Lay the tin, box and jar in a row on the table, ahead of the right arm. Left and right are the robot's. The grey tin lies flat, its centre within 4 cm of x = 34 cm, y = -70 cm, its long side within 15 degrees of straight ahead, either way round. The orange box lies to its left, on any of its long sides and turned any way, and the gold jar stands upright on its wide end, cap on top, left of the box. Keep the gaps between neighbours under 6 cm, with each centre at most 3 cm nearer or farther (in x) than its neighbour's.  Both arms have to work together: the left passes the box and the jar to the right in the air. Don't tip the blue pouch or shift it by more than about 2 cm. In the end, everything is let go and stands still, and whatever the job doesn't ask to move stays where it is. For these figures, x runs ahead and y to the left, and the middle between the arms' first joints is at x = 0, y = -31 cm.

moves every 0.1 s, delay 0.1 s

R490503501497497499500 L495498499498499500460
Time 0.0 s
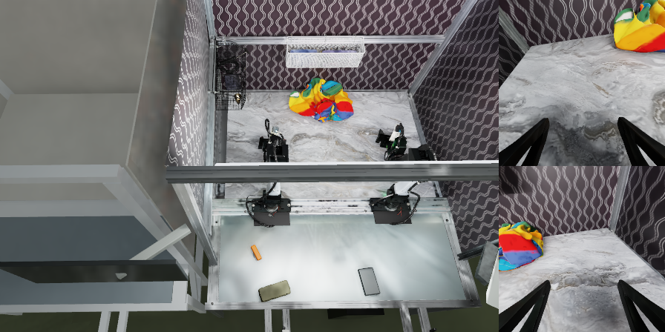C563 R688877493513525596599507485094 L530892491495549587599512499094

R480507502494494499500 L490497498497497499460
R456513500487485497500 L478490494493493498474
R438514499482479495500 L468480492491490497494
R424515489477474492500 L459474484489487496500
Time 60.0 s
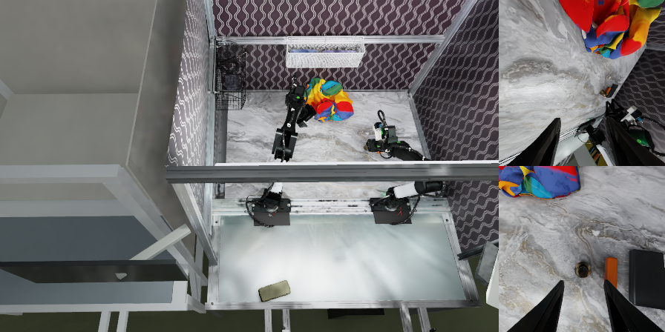C563 R664880478490580559599500516056 L581860497558581508573444540062

R502454482496500499500
R503466483495500499500
R503476485495500498500
R502489488495500498500
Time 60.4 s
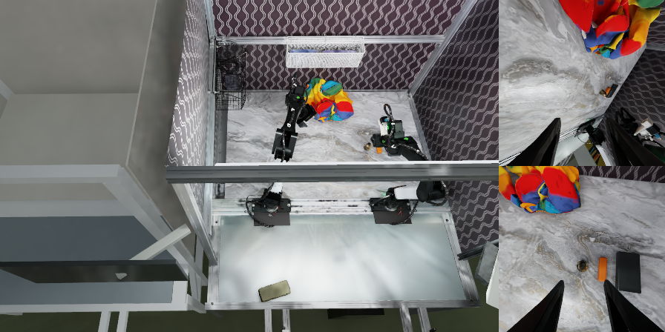C563 R665865476490579560599501516056 L581860497558581508573444539062

R501495491496500499500
R501495495
R501494497
R500493499
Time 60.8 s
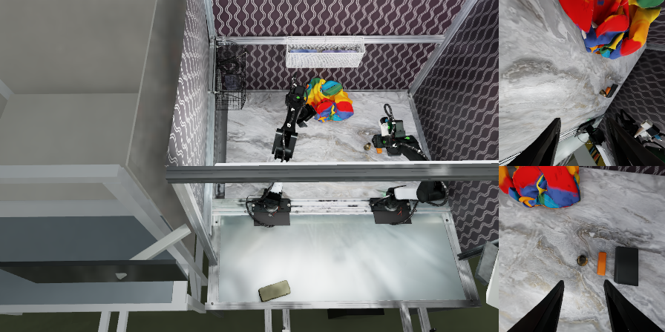C563 R665866473491582557599500516056 L581860497558581508573444539062

R499492499
R499492500
R500494500
R500498500
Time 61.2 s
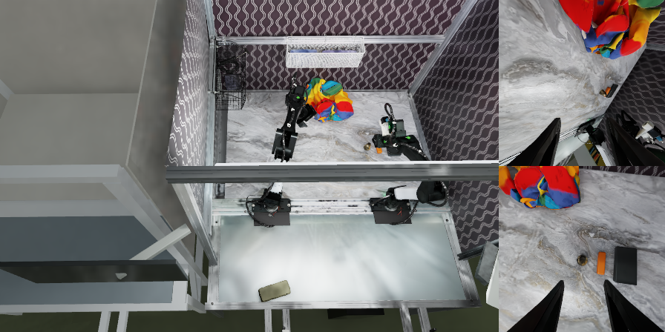C563 R665864473490581557599500516056 L581860497558581508573444539062

hold
hold
hold
hold
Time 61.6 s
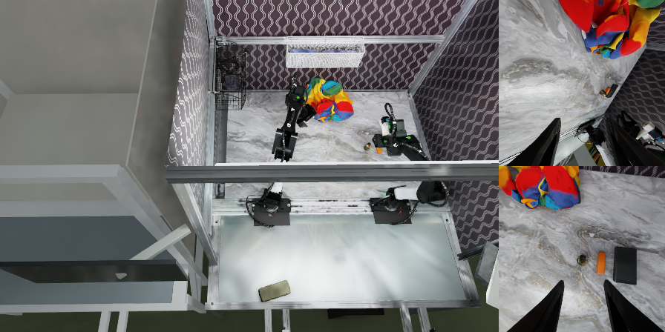C563 R665864473490582557599500516056 L581860497558581508573444539062

hold
hold
hold
hold
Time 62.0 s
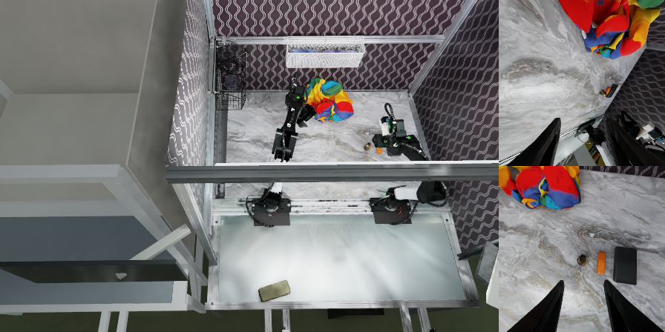C563 R665864473490582557599500516056 L581860497558581508573444539062

hold
hold
hold
hold
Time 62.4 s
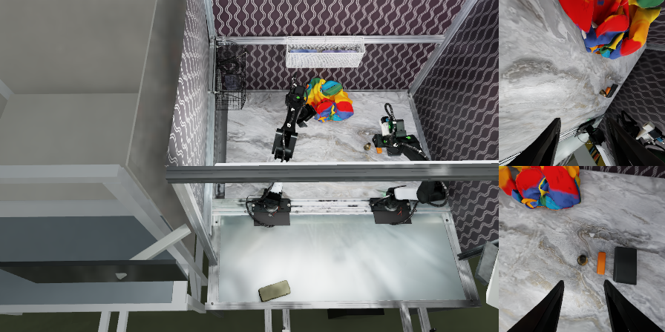C563 R665864473490582557599500516056 L581860497558581508573444539062

hold
hold
hold
hold
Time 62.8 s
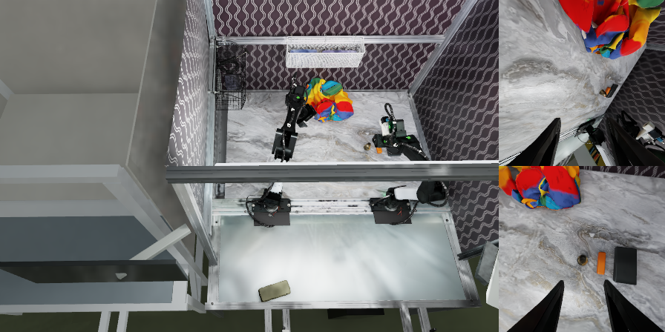C563 R665864473490582557599500516056 L581860497558581508573444539062

done
